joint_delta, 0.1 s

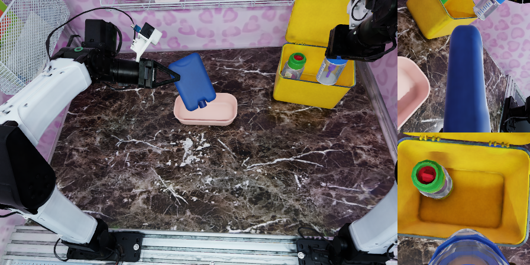R joints 0 105 108 -62 2 7, 454 -313 247, 50 -5 -87, -13 -99 -1, 53. L joints -6 102 85 -40 65 5, 386 107 250, 13 -92 -36, -60 -36 71, 25. Camera -4 -8 699, 46 9 -88, 4 -100 -8

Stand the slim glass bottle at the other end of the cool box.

R491563567534566569459 L500500500500500500475
